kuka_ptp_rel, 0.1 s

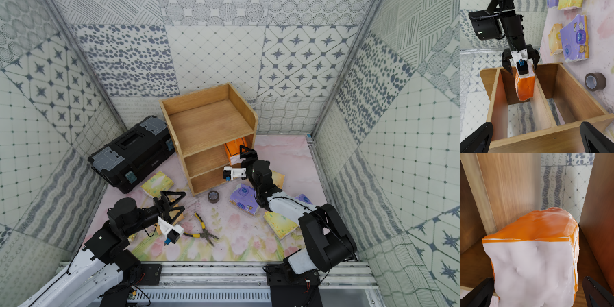R joints 26 86 42 35 5 -89, 420 -118 211, 92 35 -17, 16 6 99, 90. L joints -34 31 26 -10 20 97, 193 110 231, 56 -79 -24, -13 20 -97, 90. Camera -107 -65 881, 63 0 -78, 0 -100 0

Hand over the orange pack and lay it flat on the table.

R: PTP_REL {A1 0.02, A2 0.04, A3 0.04, A4 0.05, A5 0.02, A6 0.00}
R: GRIP(90.4)
L: GRIP(90.5)
